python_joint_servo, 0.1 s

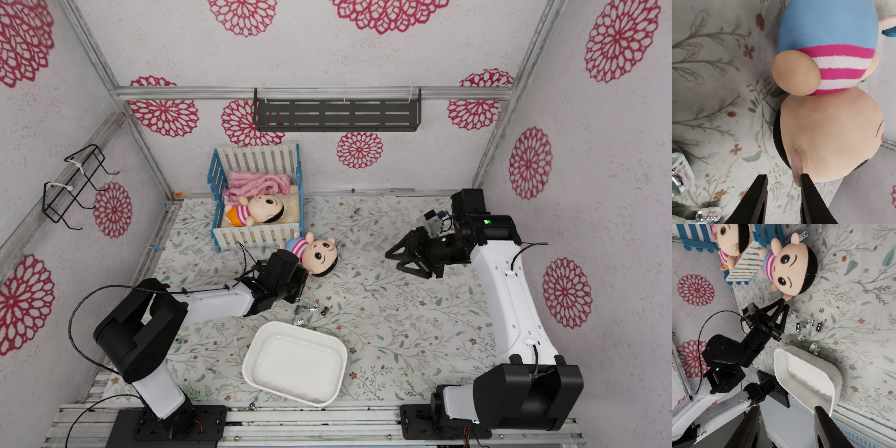R joints -2 79 83 -75 -46 24, 273 -193 281, 25 71 -65, -19 -63 -76, 40. L joints -39 101 51 5 -7 -98, 358 38 72, 63 -34 -69, 61 -34 72, 24. Camera -129 -67 889, 64 1 -77, 0 -100 -2
right.servo_j([-0.037, 1.387, 1.445, -1.310, -0.802, 0.420])
right.gripper.move(0.040)
left.servo_j([-0.683, 1.762, 0.889, 0.088, -0.129, -1.713])
left.gripper.move(0.024)

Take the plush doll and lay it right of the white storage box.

right.gripper.move(0.039)
left.servo_j([-0.684, 1.799, 0.899, 0.146, -0.140, -1.717])
left.gripper.move(0.023)
